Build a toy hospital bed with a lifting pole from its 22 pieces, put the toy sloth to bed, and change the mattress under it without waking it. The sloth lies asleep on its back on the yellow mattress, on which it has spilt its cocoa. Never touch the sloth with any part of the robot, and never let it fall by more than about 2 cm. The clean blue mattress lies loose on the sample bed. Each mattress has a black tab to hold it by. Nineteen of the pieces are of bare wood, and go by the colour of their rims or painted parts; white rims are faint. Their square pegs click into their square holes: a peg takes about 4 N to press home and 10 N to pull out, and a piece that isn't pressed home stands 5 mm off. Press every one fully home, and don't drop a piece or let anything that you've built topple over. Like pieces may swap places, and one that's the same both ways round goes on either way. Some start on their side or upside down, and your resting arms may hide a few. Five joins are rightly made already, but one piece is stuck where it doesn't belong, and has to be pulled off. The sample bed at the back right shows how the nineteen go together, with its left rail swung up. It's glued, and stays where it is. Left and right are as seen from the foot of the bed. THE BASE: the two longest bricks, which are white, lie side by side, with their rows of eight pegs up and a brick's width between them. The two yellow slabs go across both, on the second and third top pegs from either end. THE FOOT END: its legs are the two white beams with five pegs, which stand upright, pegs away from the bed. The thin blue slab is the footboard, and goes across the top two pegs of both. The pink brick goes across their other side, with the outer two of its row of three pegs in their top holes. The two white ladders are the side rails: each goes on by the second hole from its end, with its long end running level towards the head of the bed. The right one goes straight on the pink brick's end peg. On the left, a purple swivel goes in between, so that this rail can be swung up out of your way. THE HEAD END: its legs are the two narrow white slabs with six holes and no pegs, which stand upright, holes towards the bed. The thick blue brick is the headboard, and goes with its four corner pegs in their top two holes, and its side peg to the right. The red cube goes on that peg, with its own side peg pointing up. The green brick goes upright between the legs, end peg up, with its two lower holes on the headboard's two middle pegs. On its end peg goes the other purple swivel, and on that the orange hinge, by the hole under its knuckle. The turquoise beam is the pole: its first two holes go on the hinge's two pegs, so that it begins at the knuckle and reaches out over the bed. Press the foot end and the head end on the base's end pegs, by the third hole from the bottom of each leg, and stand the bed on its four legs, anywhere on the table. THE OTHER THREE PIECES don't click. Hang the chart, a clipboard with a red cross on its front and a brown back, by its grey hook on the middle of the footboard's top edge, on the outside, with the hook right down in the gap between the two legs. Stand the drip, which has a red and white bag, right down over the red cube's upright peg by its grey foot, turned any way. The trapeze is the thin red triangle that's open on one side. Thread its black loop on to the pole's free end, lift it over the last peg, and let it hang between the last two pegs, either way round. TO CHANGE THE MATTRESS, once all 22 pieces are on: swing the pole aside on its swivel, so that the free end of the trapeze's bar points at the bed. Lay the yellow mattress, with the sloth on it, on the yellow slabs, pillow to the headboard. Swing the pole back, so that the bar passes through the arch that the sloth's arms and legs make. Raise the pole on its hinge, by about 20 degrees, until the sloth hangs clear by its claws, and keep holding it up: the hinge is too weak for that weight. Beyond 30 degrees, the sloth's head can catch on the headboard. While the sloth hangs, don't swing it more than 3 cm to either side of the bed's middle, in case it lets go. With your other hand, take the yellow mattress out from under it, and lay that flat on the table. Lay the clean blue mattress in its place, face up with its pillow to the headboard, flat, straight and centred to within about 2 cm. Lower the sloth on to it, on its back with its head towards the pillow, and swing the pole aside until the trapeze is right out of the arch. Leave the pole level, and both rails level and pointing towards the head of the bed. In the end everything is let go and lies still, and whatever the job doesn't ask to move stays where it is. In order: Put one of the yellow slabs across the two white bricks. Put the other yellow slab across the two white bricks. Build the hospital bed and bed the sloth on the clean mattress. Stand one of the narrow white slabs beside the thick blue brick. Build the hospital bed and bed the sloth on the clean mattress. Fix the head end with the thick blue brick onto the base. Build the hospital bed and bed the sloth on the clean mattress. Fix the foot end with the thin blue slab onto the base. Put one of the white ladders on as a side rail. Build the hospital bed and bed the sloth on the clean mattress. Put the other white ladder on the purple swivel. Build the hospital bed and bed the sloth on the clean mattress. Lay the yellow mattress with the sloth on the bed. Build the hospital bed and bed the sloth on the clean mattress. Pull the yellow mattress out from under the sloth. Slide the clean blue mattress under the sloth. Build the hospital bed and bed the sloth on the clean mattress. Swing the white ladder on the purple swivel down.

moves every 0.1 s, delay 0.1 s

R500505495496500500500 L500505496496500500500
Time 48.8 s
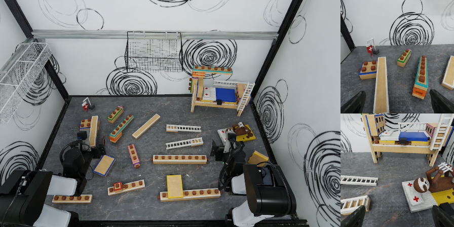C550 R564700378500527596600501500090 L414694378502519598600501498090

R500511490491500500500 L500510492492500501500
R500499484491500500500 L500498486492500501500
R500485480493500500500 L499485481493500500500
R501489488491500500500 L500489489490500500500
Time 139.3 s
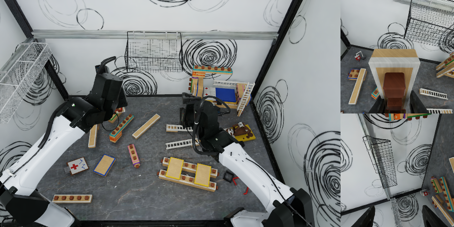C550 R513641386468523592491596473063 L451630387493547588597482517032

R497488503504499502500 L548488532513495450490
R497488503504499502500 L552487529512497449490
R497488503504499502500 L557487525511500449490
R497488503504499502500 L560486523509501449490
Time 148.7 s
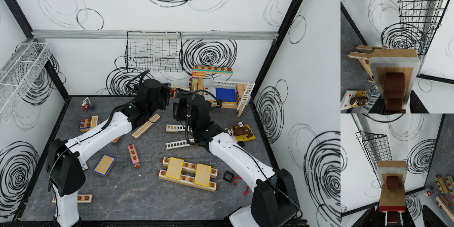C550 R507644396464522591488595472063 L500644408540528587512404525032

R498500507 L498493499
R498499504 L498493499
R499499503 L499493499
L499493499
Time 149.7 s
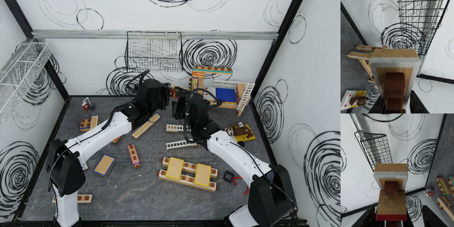C550 R506645398464521591487595472063 L500644408540528587512404525032

L499493499
L499493499
L498493499
L499493499
L499493499
L499493499
L499493499
L498493499
L498494500
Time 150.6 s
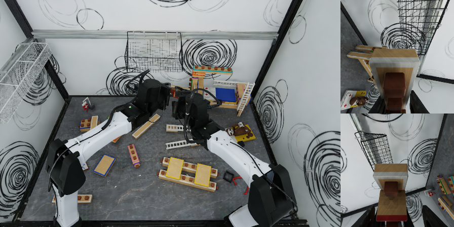C550 R506645398464521591487595473063 L500644407541528587512404525032

L498494499
L499495500
L498495500
L499495500
L499496500
L498496500
L498497499
L499497499
R500500500500500500460 L499497500
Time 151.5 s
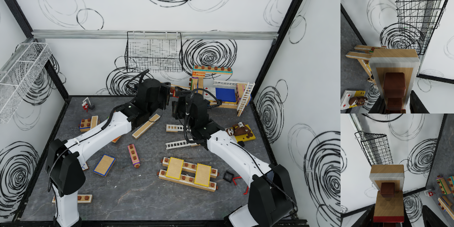C550 R506645398464521591487595473063 L500643407541528587512404525032

R500500500500500500460 L499497500
R500502499499500499460 L499496500
R501508498497500498470 L499494500
R501508498497500498470 L499494501
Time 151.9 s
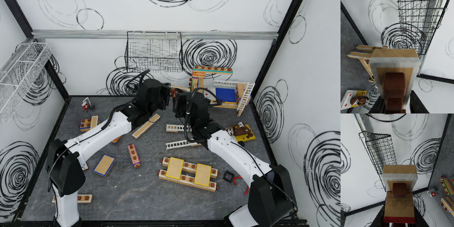C550 R507643399464519591485596475031 L500644407540529587513404526032

R501508498497500499470 L499494501
R500508498 L499494500
R500508498 L499494500
R500508498497500498490 L499495501
R501508498497500498490 L499494501
R501508498 L499494501
R501508498 L499494500
R500508498 L499494501
R500508498 L499494501
R501508498 L499494501
R501508499 L499494501
R501508498 L499494501
R501508498 L499494500
R500508498 L499495500
R500508498 L499495500
R501508498 L499495501
R501508499 L499495500
R501508499 L499495500
R500508498 L499495500
R500508498 L499495500
R500508498 L499495500
R501508499 L499495501
R501508499 L499495501
R501508499 L499495500
R501508498 L499495500
R501508498 L499495500
R498504496499499499490 L491502507501496500490
R494500494500497500490 L484509512500493502490
R492497491500495501490 L482512514500492503490
R489493489501494501490 L480516516499491503490
R486489487502492502490 L476519519499489504490
R483486484503491503490 L473522521499487505490
R480482482504489503490 L469525524498486506490
R477478479505488504490 L466529527498484506490
R474475477506486504490 L463532530497483507490
R471471475507484505490 L459535532497481508490
R468468472508483506490 L459535532497481508490
R465464470509481506490 L460535532497482508490
R466463471506481507490 L460535532497482508490
R466462472504481508490 L460535532497482508490
R465463472506484506490 L460535532497482508490
R464467472508486505490 L460537531496482508490
R465471471511485505490 L461540532496482509490
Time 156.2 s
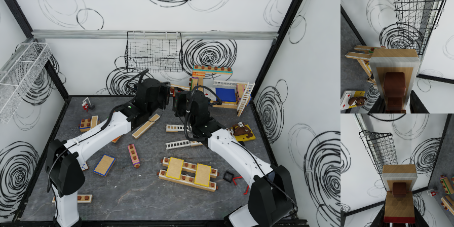C550 R506641398464520591486595474031 L500643407540527587512404524032

R466472470514482505490 L461540532496482509490
R468472469512479507490 L461541532495482509490
R470471468508476508490 L462542532495482508490
R478473473505484506490 L471541525495487507490
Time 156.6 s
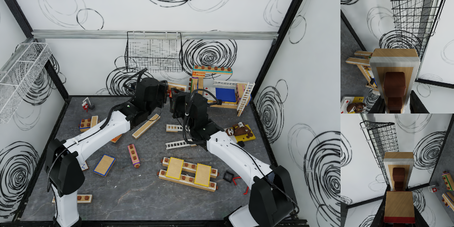C550 R501639395455515588486596477031 L494642411532526591510403524032

R490478484503495504490 L492543512493494507490
R501489483500503501490 L503546506491499508490
R510494479498509500490 L505548505490500508490
R520498477497513498490 L514540497491504507490
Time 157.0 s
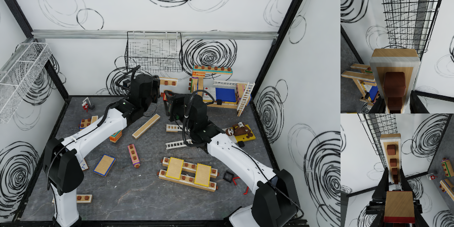C550 R497638390448515584487596475031 L487640415524523594508403522032

R527505479497516497490 L521533492492507505490
R528514485495516496490 L526528488493510504490
R521514492496513497490 L522528490493509504490
R514509496498509499490 L518524491494508504490
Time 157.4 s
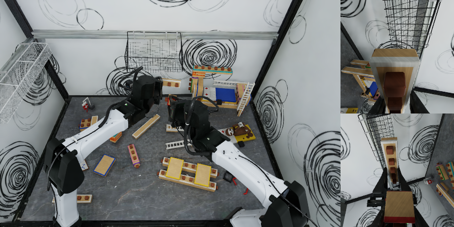C550 R502639384458520589488595472031 L492640413529523593508403522032

R509502497500506500490 L515521492494507503490
R506498496501504501490 L515519491495507503490
R505496496502503502490 L515517491495507503490
R504495496502502502490 L513515491496507503490
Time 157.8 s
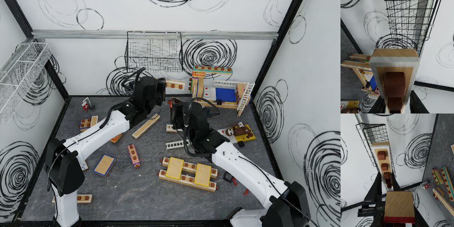C550 R504641384463524590489595470031 L495640411534523591508403522032

R504494496502502502490 L511514492496506503490
R504494496502502502490 L510512492496505503490
R504494496502502502490 L510513492496505503490
R503493496503502502490 L510513492496505503490
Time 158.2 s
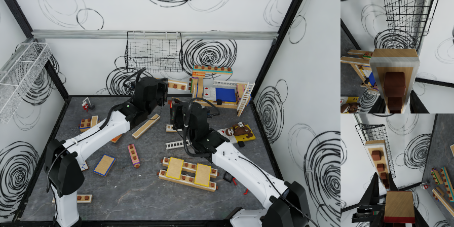C550 R504642384463524590489595470031 L498639409537522590508402521032

R503493496503502502490 L508514494496505503490
R503493496503501502490 L506515496496504503490
R503493496503501502490 L505516497495503504490
R503493496503501502490 L504518498495502504490
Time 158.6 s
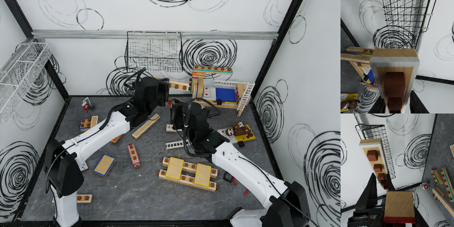C550 R504642384464524590489595470031 L499638408539521589507402520032

R503493496503501502490 L504518498495502504490
R503493496503501502490 L504518498495502504490
R503493496503501502490 L504518498495502504490
R503492497503501502490 L504518498495503504490
R501492499503501502490 L504518498495503504490
